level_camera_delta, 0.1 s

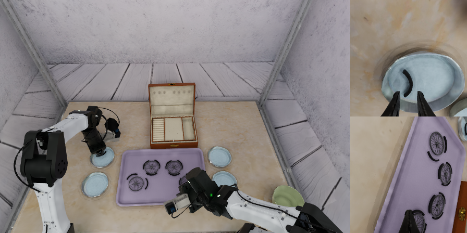R 24 806 300, -56 77 31, -34 -56 76, 0. L -343 835 511, 0 100 1, 54 1 -84, 24. Camera 869, 1 75 66, 100 -1 0

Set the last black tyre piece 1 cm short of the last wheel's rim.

R500500500500500500500 L499501499499500499501
